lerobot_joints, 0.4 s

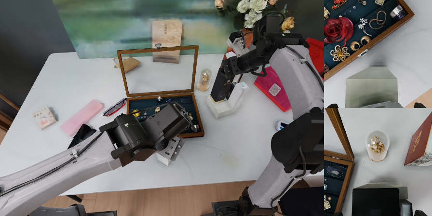R joints -7 106 111 -60 -11 -18, 472 -300 248, 57 14 -81, 25 -97 1, 74. L joints -62 87 82 -58 -13 -23, 212 -20 203, 42 -27 -87, -58 -82 -3, 76. Camera -13 0 696, 58 -3 -82, -7 -100 -2
{"right_j1.pos": -6.5, "right_j2.pos": 105.9, "right_j3.pos": 110.7, "right_j4.pos": -59.7, "right_j5.pos": -11.1, "right_j6.pos": -18.1, "right_grip.pos": 81, "left_j1.pos": -61.7, "left_j2.pos": 86.8, "left_j3.pos": 82.3, "left_j4.pos": -57.9, "left_j5.pos": -13.5, "left_j6.pos": -22.8, "left_grip.pos": 82}

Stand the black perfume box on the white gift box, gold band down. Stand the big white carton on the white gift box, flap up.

{"right_j1.pos": -5.3, "right_j2.pos": 98.9, "right_j3.pos": 112.4, "right_j4.pos": -70.9, "right_j5.pos": -13.4, "right_j6.pos": -21.1, "right_grip.pos": 81, "left_j1.pos": -59.8, "left_j2.pos": 84.8, "left_j3.pos": 96.9, "left_j4.pos": -76.3, "left_j5.pos": -14.0, "left_j6.pos": -24.3, "left_grip.pos": 83}
